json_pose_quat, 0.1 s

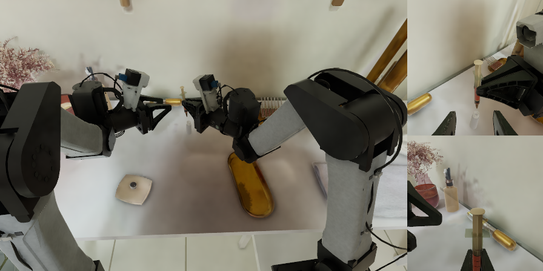R 445 27 129, 70 72 -6, 72 -70 0, 9. L 422 91 146, 50 -86 -13, -84 -51 15, 39. Camera -45 57 558, 64 -11 -76, -13 -99 4
{"right": {"position": [0.445, 0.027, 0.129], "rotation": [0.267, -0.671, -0.283, -0.632], "gripper": 0.009}, "left": {"position": [0.422, 0.091, 0.146], "rotation": [0.372, 0.679, -0.324, 0.544], "gripper": 0.039}}

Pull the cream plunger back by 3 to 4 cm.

{"right": {"position": [0.445, 0.025, 0.122], "rotation": [0.267, -0.672, -0.283, -0.630], "gripper": 0.000}, "left": {"rotation": [0.372, 0.679, -0.323, 0.543], "gripper": 0.040}}
